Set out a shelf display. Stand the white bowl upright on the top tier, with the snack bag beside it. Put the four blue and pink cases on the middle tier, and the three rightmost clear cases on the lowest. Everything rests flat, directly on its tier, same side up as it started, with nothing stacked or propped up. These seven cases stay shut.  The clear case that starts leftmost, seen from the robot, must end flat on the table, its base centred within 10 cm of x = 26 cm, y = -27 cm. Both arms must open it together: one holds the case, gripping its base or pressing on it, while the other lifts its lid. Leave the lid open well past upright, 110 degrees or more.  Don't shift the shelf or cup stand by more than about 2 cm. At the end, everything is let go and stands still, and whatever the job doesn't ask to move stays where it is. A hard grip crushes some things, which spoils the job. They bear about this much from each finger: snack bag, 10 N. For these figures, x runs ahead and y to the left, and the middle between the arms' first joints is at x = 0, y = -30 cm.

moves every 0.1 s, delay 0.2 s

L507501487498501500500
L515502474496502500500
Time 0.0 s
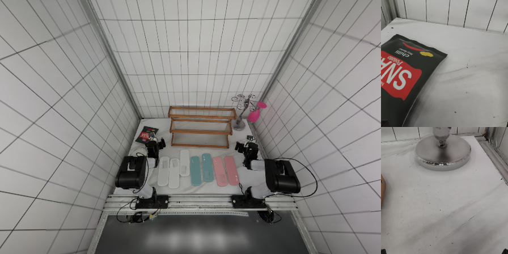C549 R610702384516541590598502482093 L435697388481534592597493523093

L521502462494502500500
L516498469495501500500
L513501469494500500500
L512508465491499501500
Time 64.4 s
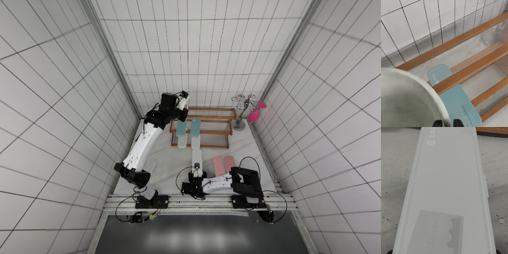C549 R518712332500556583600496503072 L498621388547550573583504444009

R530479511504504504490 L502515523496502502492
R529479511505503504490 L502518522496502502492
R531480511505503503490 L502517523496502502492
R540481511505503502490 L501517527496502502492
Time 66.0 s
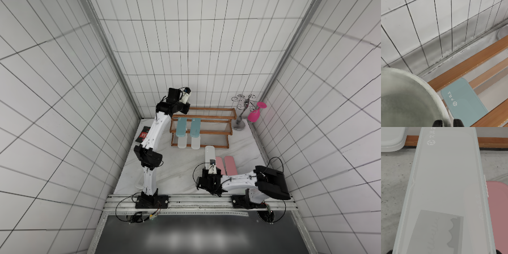C549 R540708336504554584600498496072 L500633412545555570582505443009

R500490504503501502490 L498535499489501503522
R500490504503501502490 L497535498489501503517
R500490504503501502490 L497537498488501503500
R500490504503501502490 L495524495490501502500
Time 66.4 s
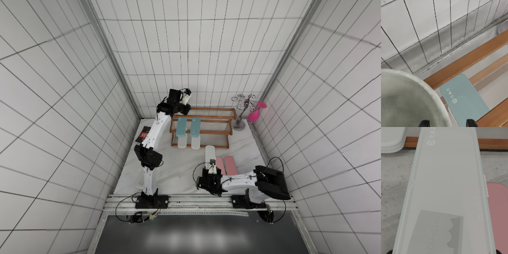C549 R540707336504554584600498496072 L500634412545556570582505443030

R500490504503500502490 L494510492493500500500
R500490503503500502490 L493499485495500499505
R500492503 L493491478496501499505
R500494502 L493490464496501499509
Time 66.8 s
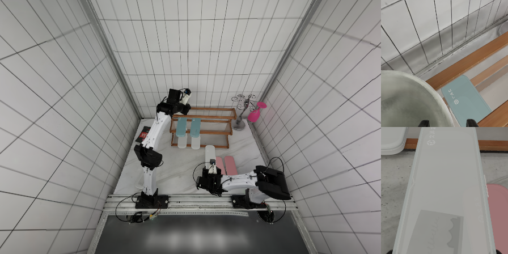C549 R540706337504553585600499496072 L500633412545555570582506443032

R501496502 L495495454495501499507
R501496502 L497507457492501500500
R501496502 L499516459491500500506
R501496502 L501526460490499500506
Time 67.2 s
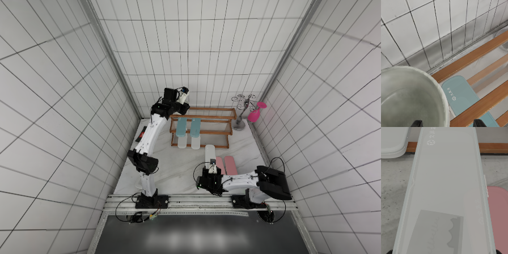C549 R540706337504553585600499496072 L496623401547549573582507443041

R501495502 L500535460488498500500
R500496502 L492536463488495497500
R500497501 L484535467490492493500
R500498501 L475543478489488489500
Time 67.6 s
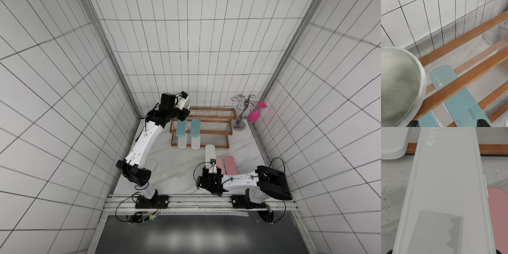C549 R540705337504552585600499496072 L497624389549549572581505442046

L470547488488487486500
L475541499489488487500
L474543503489488486500
L476544501489489484500
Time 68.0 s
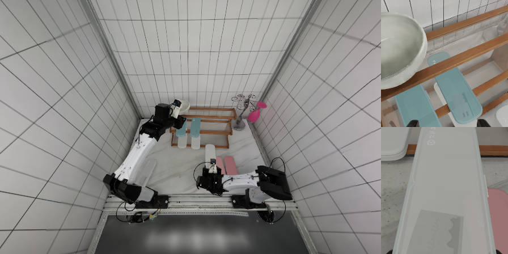C549 R540705337504552585600499496072 L488631382545546576587494452046

L478543498488491485500
L476542497489491484500
L475542498489490482500
L478544497489492484500
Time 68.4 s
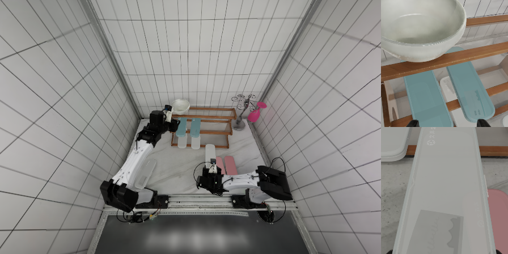C549 R540705337504552586600500496072 L480638383543541580590480462046

L477545497488491483500
L476545497489491482500
L478544496489492484500
L476545496489491483500
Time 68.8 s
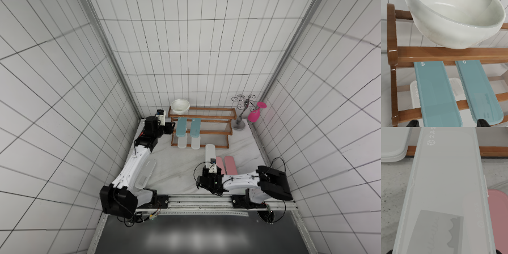C549 R540705337504552586600500496072 L470647383539537584590466473046

L476545496489491481500
L479544495489492483500
L477545495489491482500
L477546495489491481500
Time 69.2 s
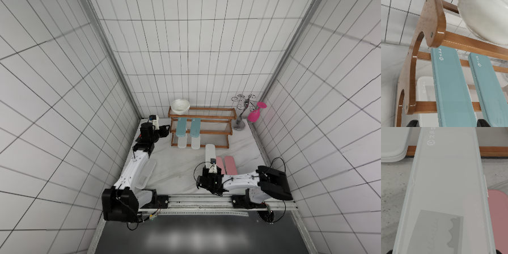C549 R540705337504552586600500496072 L461655383535534587586452485046

L478544494489492482500
L477546494489492481500
L476546495490491480500
L479546495489492482500
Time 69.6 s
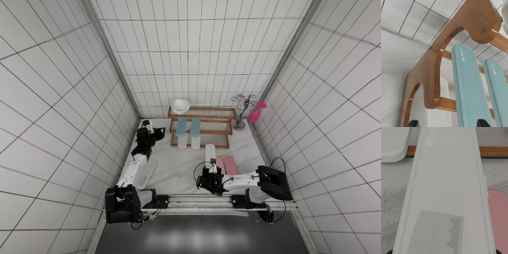C549 R540705337504552586600500496072 L452661383530531590580440494046

L478550495488492481500
L476553496488492479500
L479552494488492481500
L478554494487492480500
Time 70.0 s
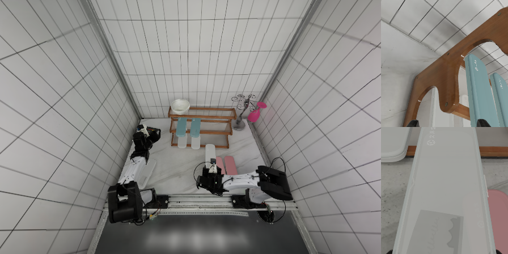C549 R540705337504552586600500496072 L443668383524527593570429502046

L478552494488492479500
L479549494489492480500
L479553492488492479500
L481550492489492479500
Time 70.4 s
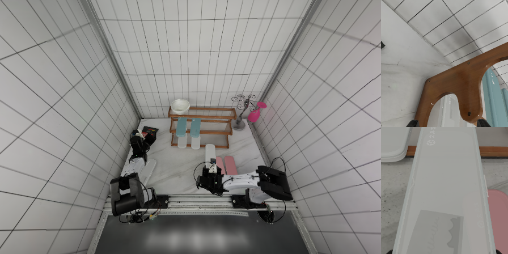C549 R540705337504552586600500496072 L433677384518527595558419512046

L481548492489492480500
L489542491490495484500
L493539490490496485500
L495538490490497486500
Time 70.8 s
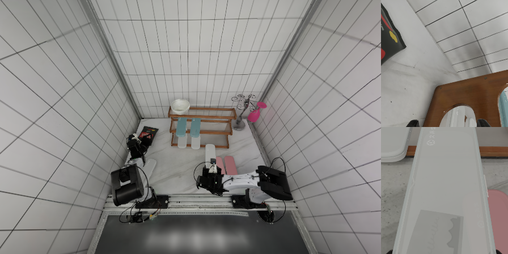C549 R540705337504552586600500496072 L426684384513527596545413518046

L494542490489497485500
L495543489488497486500
L498542489489498487500
L499539488489498488500
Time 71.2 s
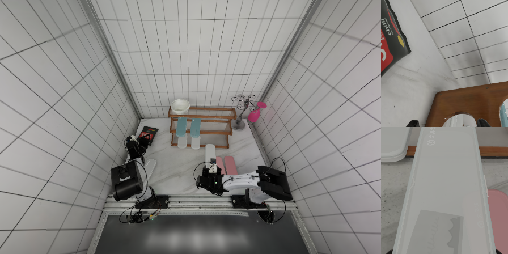C549 R540705337504552586600500496072 L422686384510525596539410519046

L500539488489498488500
L499540488488498488500
L500540488488499488500
L502539488488499488500
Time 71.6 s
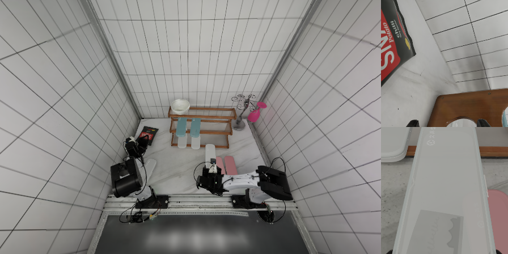C549 R540705337504552586600500496072 L420687384509524597535408520046

L504537488489500490500
L506535488489501491500
L506535488489501491500
L507536487488501491500
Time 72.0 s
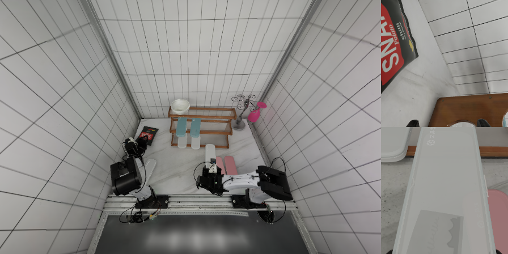C549 R540705337504552586600500496072 L419688385508524597533408520046

L507536487488501491500
L507537487488501491500
L507537487488501491500
L506537487488500491500
L506537488488500491500
L506537488488500491500
L506537488488501491500
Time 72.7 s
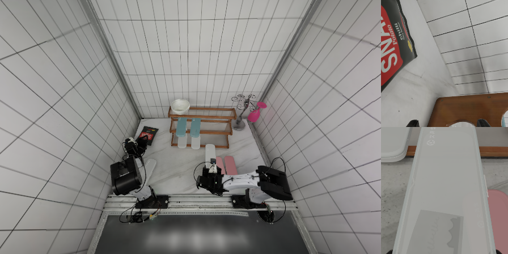C549 R540705337504552586600500496072 L419688384508524597533408520046

L506537487487501491500
L500500500500500500500
hold
hold
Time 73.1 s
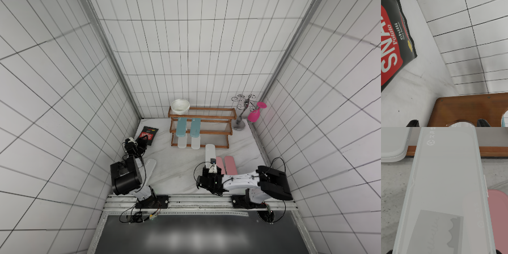C549 R540705337504552586600500496072 L419688385508523597533407519046

L501509497497500498500
L502516496494500497500
L502513497495500497500
L501506499498500499500
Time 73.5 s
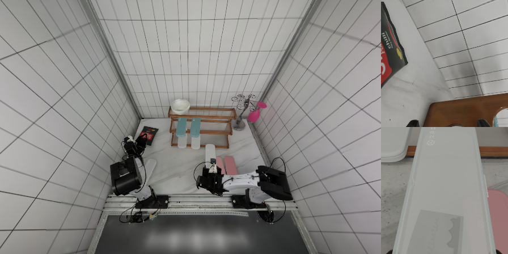C549 R540705337504552586600500496072 L418684386508518598535408515046

L500502500499500500500
L500502499
L501505499
L502509498497500498500
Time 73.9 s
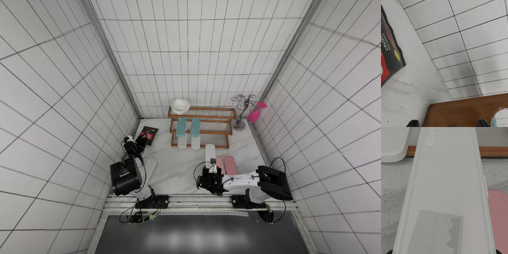C549 R540705337504552586600500496072 L418682386508516598536408513046

L501512498496500498500
L501513497496500497500
L501514497495500497500
L502515497495500497500
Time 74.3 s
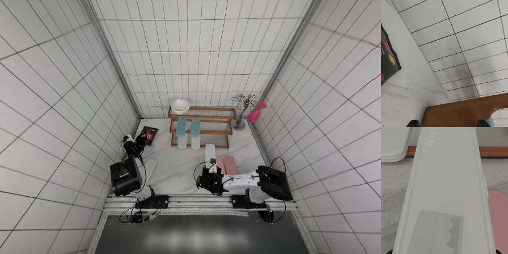C549 R540705337504552586600500496072 L418680386507514599537408511046

L502516497494500497500
L502516497494500497500
L502516497494500497500
L502516497494500497500
L501516497494500497500
L501516497494500497500
L501515497495500497500
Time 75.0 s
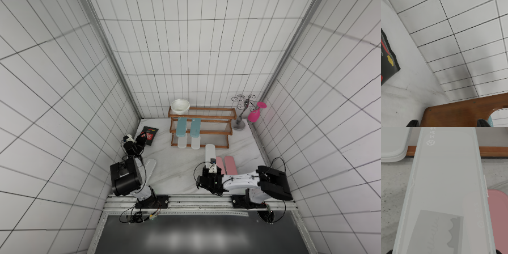C549 R540705337504552586600500496072 L418680386507514599537408511046

L502514498495500497500
L501513498495500497500
L501513498495500497500
L501513497495500497500
L501512498496500497500
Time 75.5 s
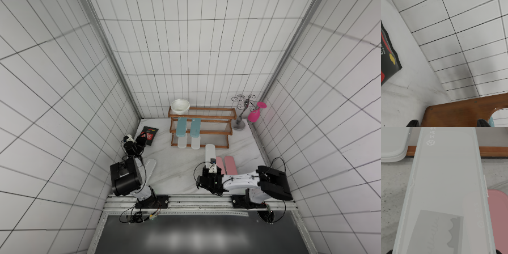C549 R540705337504552586600500496072 L418681386507515599537408512046

L501512498496500498500
L501512498496500498500
L501512498496500498500
L501511498496500498500
L501511498496500498500
L501511498496500498500
L501511498497500498500
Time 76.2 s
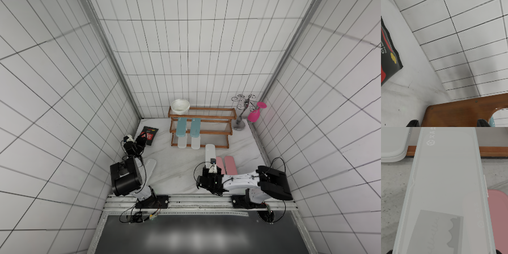C549 R540705337504552586600500496072 L418681386508516598537408512046

L501510498497500498500
L501510498497500498500
L501510498497500498500
L501510498497500498500
L502510498497500498500
L502510498497500498500
L501509498497500498500
L500509498497500498500
L501509498497500498500
L502508498498500498500
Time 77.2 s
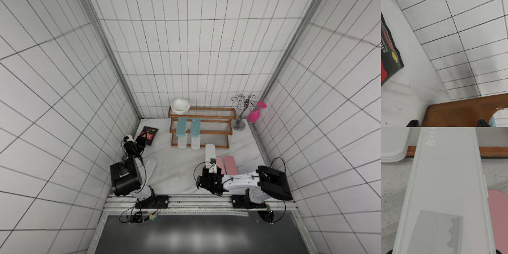C549 R540705337504552586600500496072 L418682386508517598536408513046

L501508499
L501508498
L501508498
L501508498
L501508498
L501508498
L501507499
L501504500
hold
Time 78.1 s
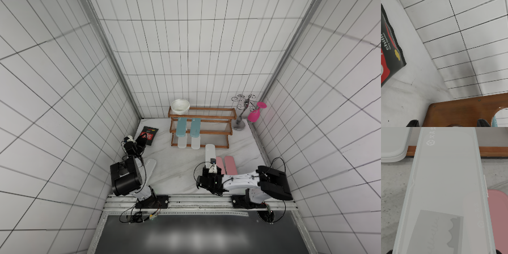C549 R540705337504552586600500496072 L418684385508518598535408515046

hold
hold
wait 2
R501501515 L498502500501502506500
R502502530 L496503500501503512500
